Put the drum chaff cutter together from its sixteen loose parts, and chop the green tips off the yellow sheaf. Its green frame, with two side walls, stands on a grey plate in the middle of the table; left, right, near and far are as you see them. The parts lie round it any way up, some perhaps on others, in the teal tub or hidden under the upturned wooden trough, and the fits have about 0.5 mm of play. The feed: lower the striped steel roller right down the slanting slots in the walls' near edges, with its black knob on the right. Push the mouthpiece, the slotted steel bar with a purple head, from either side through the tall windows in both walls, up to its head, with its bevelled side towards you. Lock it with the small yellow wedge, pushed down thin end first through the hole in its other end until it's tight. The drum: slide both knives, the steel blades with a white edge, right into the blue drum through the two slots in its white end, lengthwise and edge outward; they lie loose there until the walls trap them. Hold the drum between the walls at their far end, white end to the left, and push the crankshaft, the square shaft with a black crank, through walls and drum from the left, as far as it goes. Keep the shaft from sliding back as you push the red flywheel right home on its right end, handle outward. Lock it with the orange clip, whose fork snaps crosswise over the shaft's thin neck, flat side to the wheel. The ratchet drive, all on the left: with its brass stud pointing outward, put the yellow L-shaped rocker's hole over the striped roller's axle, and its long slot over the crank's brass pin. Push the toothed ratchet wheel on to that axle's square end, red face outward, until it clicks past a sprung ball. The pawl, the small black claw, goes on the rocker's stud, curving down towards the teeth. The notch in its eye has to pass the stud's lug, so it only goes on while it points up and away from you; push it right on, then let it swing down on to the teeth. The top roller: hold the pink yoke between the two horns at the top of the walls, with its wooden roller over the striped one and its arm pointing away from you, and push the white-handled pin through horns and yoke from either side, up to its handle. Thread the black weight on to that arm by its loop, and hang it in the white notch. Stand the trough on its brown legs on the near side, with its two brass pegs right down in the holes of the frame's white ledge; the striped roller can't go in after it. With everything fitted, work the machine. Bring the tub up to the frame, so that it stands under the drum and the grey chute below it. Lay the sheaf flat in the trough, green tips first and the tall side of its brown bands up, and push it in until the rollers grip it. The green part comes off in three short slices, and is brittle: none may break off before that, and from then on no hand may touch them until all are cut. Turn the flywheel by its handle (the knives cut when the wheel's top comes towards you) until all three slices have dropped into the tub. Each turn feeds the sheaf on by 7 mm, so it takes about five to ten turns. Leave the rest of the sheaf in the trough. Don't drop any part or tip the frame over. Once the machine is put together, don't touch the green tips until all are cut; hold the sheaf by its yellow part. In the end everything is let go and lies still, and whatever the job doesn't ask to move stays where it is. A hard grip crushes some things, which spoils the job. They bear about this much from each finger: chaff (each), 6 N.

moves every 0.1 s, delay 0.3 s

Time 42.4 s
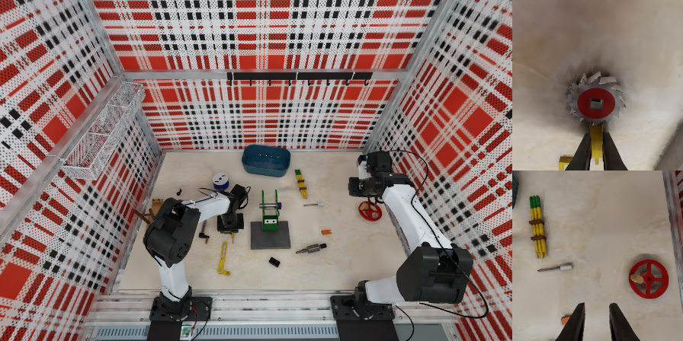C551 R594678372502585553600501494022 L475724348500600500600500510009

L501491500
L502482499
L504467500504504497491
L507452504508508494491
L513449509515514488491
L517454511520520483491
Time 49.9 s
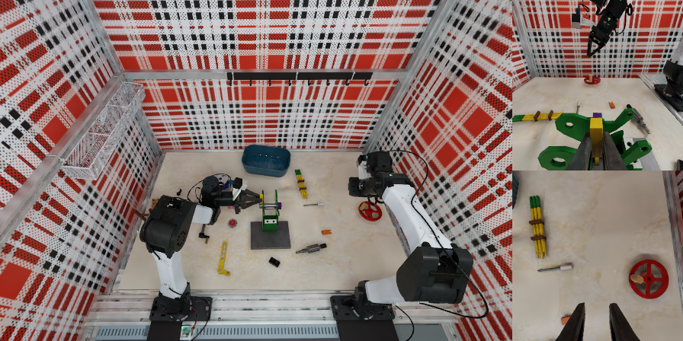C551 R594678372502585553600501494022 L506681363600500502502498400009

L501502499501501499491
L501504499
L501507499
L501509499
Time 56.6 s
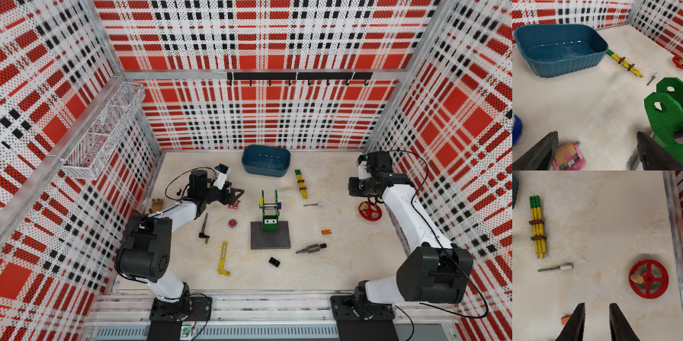C551 R594678372502585553600501494022 L479691385561550562579474444079

L458529529471457519500
L458529525471457519500
L460535523475463517500
L463542520479469515500
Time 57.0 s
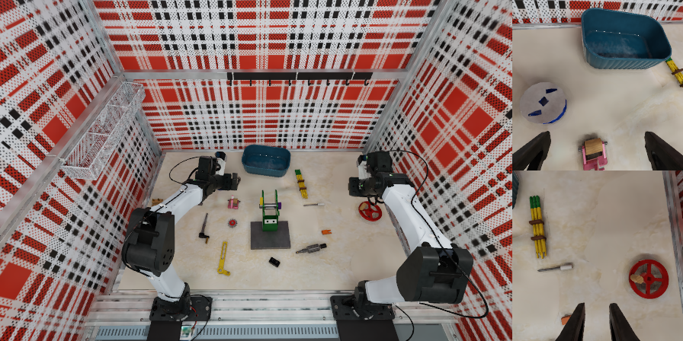C551 R594678372502585553600501494022 L470691398525571565597481484089

L472545513485480510500
L480542510490488507500
L488527506495494504500
L491512508499496502500
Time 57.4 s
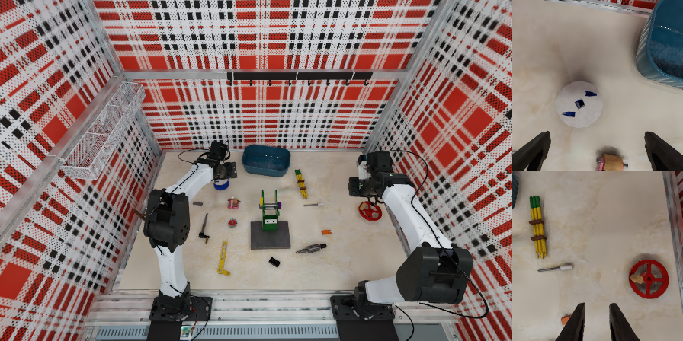C551 R594678372502585553600501494022 L462700407496584553599495516089

L493504509500497501500
L494503508
L494503508
L494505507
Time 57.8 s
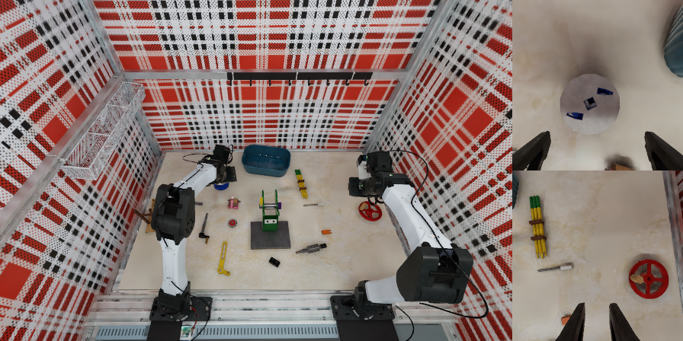C551 R594678372502585553600501494022 L460706406492587549598498520089

L495506505
L497505503
L499503500
hold
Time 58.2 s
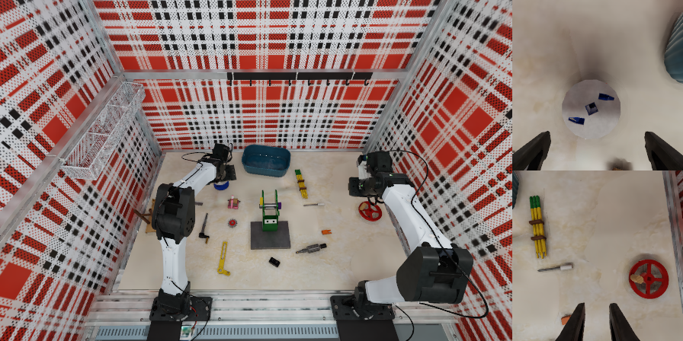C551 R594678372502585553600501494022 L459706408490587549598498522089

hold
hold
L499507505
L498513508
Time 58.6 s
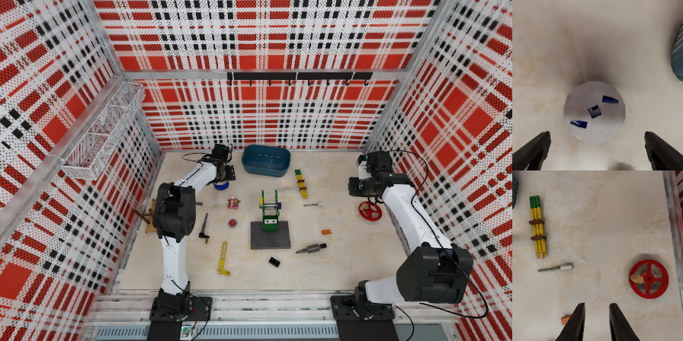C551 R594678372502585553600501494022 L458707408490587548598499522089

L497516509
L497516510501500500500
L498511510
L500508511503500500500
L500507511503501500500
L500505510503501500500
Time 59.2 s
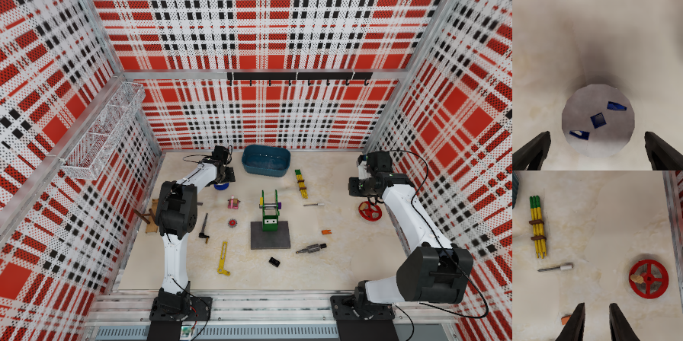C551 R594678372502585553600501494022 L457713409489588547597500523089

L500505509
L500504509
L500505510
L499504508
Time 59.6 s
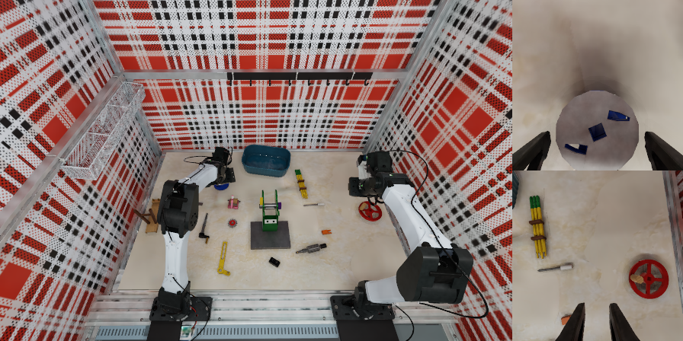C551 R594678372502585553600501494022 L457715411489587547597500524089

L500502506
L500500505
L501500504
L501500504
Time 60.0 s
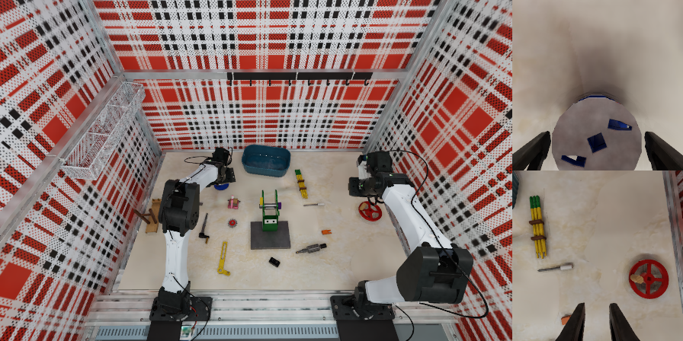C551 R594678372502585553600501494022 L457716412489587547597500524089

L501500504
L501500503
L500501502
hold
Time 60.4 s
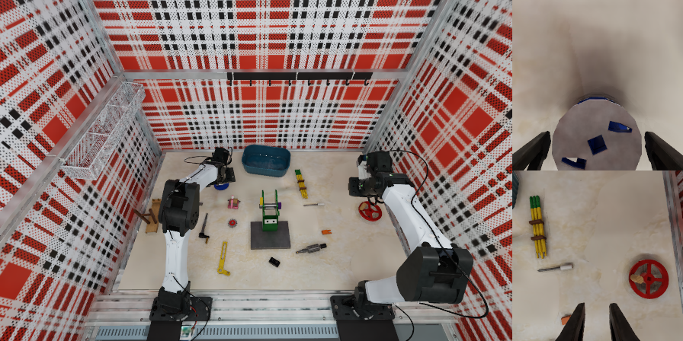C551 R594678372502585553600501494022 L457716413489587548597499524089

hold
hold
hold
hold
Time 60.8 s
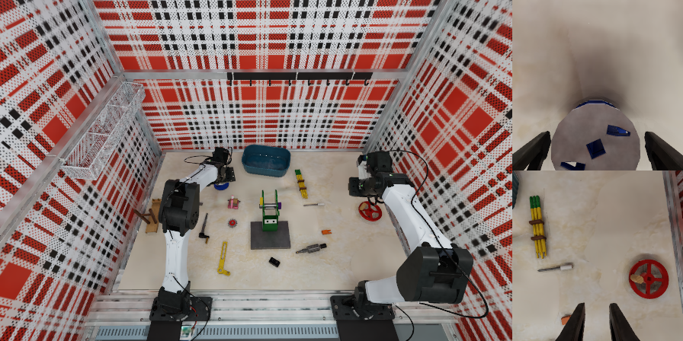C551 R594678372502585553600501494022 L457716414489586549597499523089

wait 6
L500501499500500500472
L500501499500500500472
L500501499500500500484
L500501499500500500489
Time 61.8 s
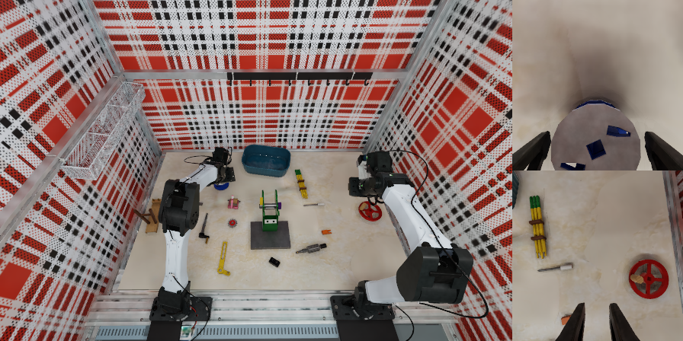C551 R594678372502585553600501494022 L457716414489586549597499522076

L500501499500500500489
L500501499500500500489
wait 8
L500493498
L500485497499499499490
L504469495500502499490
L507453492502504499490
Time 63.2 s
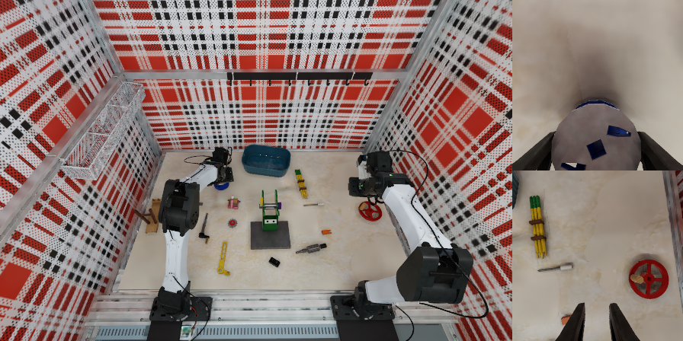C551 R594678372502585553600501494022 L457716414489586549597499522074

L517438486508511497490
L526423483516518495490
L535420479522524494490
L544423479525529493490
L549431481527532492490
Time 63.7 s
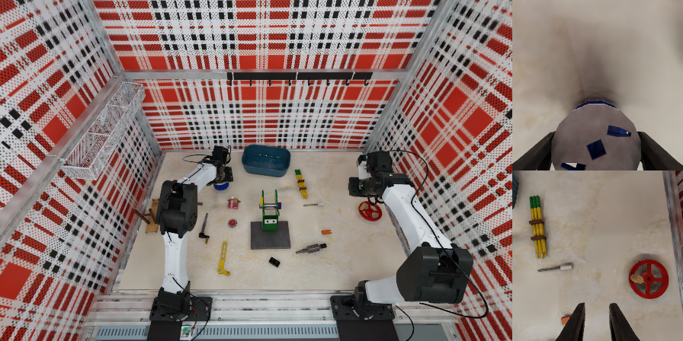C551 R594678372502585553600501494022 L458708409494586550599497517074

L550435481528533492490
R487494499498497502506 L549436481529533491490
R474487498497494505506 L550434481530533490490
R453475496495489510516 L551433480531533490490
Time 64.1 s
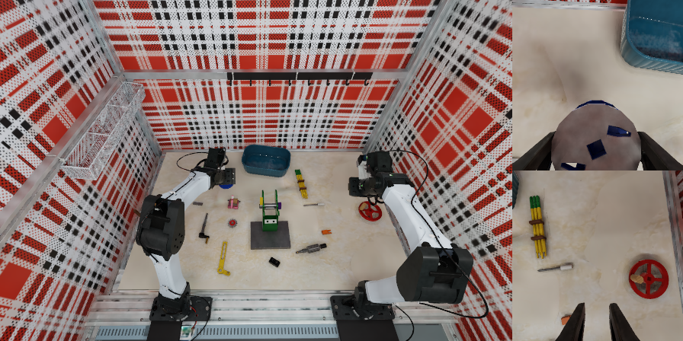C551 R594678372502585553600501494022 L468694399515576564599490489074

R437469493493486515513 L551433478532534490490
R428467489490485518520 L551436476532534489490
R426469485488484519514 L551437474532534489490
R427471482486484519520 L551439471532534489490
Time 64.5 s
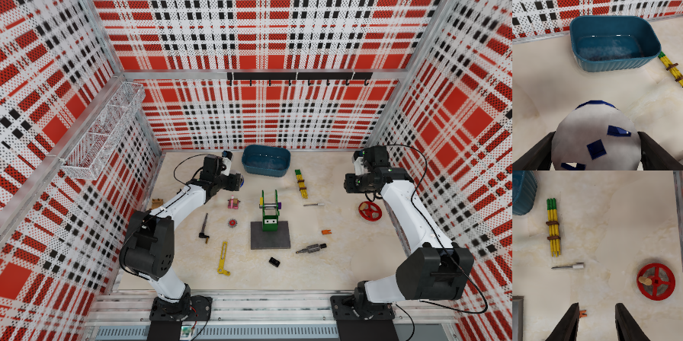C551 R583670373492584553600507504039 L480684391540560569590488459074

R427471481485484519513 L551440469533535489490
R428470481485484519517 L549442466533535489490
R427470480484484519511 L548444465533535488490
R428471479484484519507 L547448462533535488490
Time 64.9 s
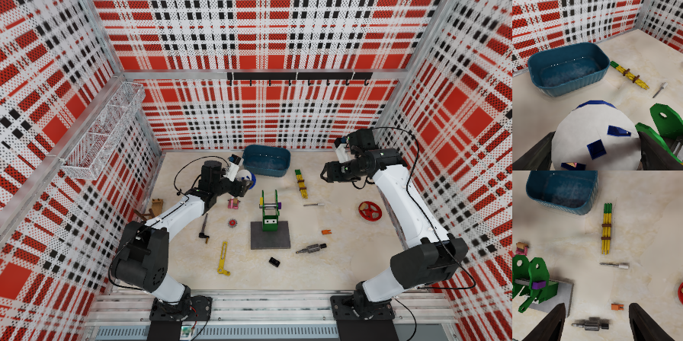C551 R557655373465583543593527523067 L494675382567539563570493429074

R428471479484483518500 L547452461533535488490
R439492483486488514500 L540462465529531489490
R450513488487492509500 L533473470525526491490
R467528491488497504500 L521479479518518493490
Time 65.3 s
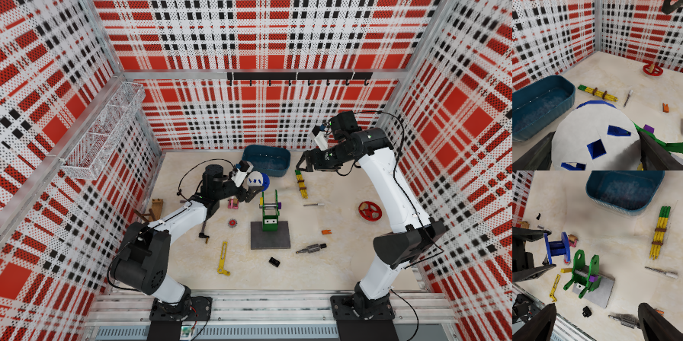C551 R534643371444577530582545537076 L506667373587519545545506411074

R475526500493499503500 L513480485514511495490
R484518504497500502500 L508479490511507496490
R490510504 L506482492508505497490
R493503503 L506484493507504498490
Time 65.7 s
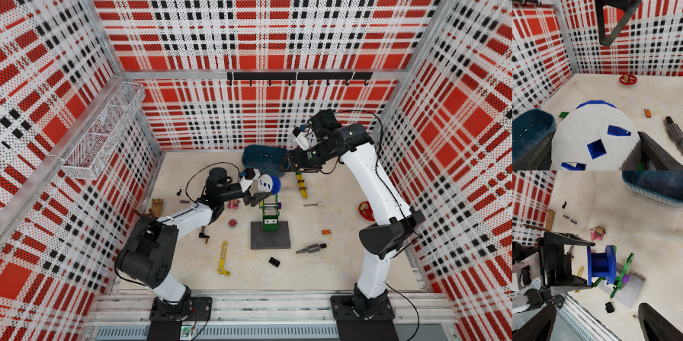C551 R525647368440578520578551536076 L511665369594510534532514406074

R495502501 L505486494506504498490
R495503500 L504486495505503498490
R496504499 L503488497504502498490
R497504498 L502490499503501499490
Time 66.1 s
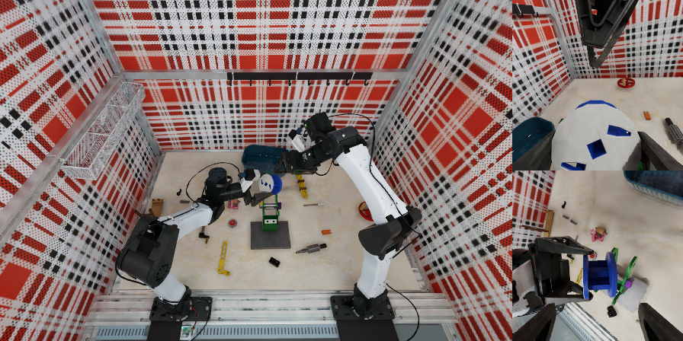C551 R523649369439577520578552536076 L512664368595508531530518406074

R498503499 L501491500
L500492501
L499493501
L499494501
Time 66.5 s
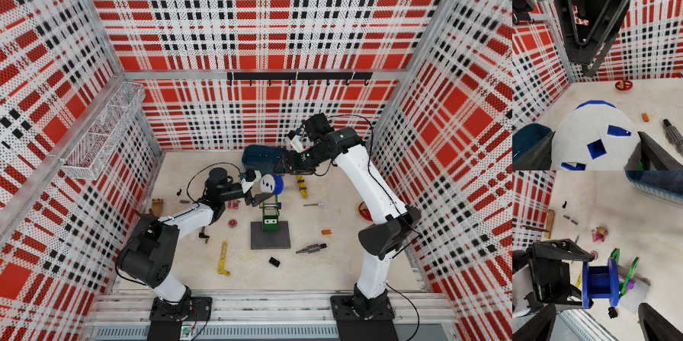C551 R522650369439577519577552536076 L513663367595506529528520406074

L499497500
hold
hold
L500502501
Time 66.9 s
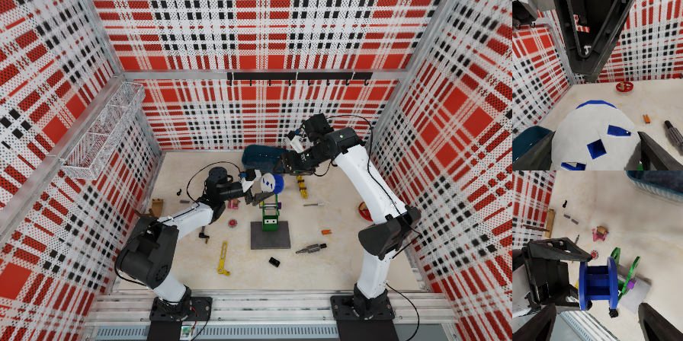C551 R522650369439577519577553536076 L513661367595505529528521406074

L499502501
hold
hold
hold
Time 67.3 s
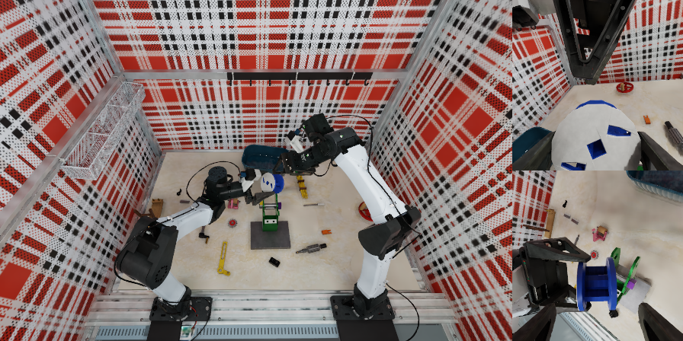C551 R522650369439577519577553536076 L513661367595505529528521406074

hold
hold
hold
R499503500
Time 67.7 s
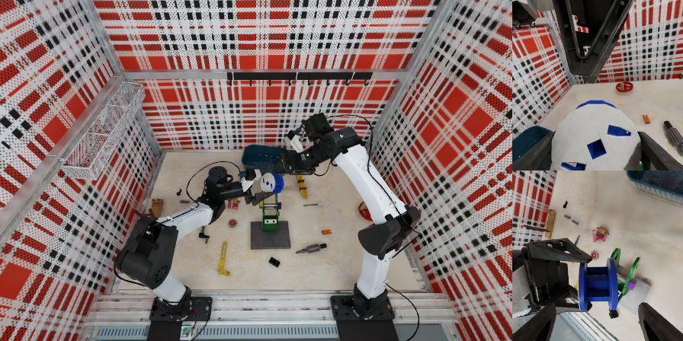C551 R522650369439577519577553536076 L513661367595506529528521406074

R497506501
R493512502500500501500
R491516503
R492514503
R493505503502501502500
R494501504503501503500
R495504503503501502500
